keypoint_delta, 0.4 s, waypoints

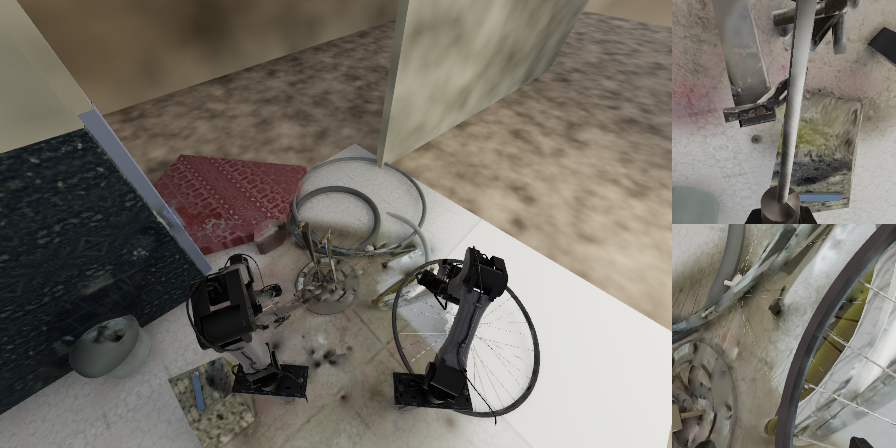R 374 1032 529, -24 70 67, 80 53 -27, 66. L -291 900 326, -9 99 -10, 54 -4 -84, 16. Camera 1276, 0 78 63, 100 0 0

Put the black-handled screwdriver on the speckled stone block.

R489479473484498492481514481 L456514466507502517518501484
